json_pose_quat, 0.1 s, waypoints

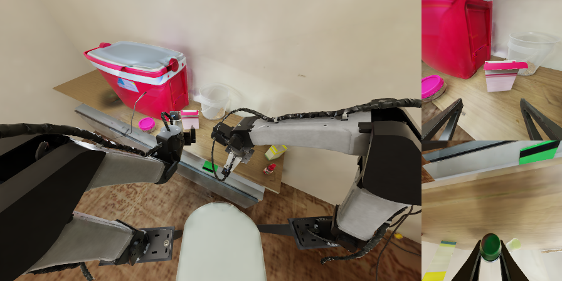R 300 -70 27, 30 -28 -91, 64 77 -2, 28. L 405 195 108, 96 -4 -27, -5 -100 -2, 93. Camera 38 92 511, 58 -5 -81, -5 -100 3
{"right": {"position": [0.300, -0.070, 0.027], "rotation": [0.192, 0.332, 0.920, -0.081], "gripper": 0.028}, "left": {"position": [0.405, 0.195, 0.108], "rotation": [0.006, 0.797, -0.024, 0.603], "gripper": 0.093}}

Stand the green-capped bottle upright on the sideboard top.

{"right": {"position": [0.302, -0.068, 0.042], "rotation": [0.194, 0.332, 0.921, -0.067], "gripper": 0.023}, "left": {"position": [0.405, 0.194, 0.108], "rotation": [0.004, 0.794, -0.023, 0.607]}}
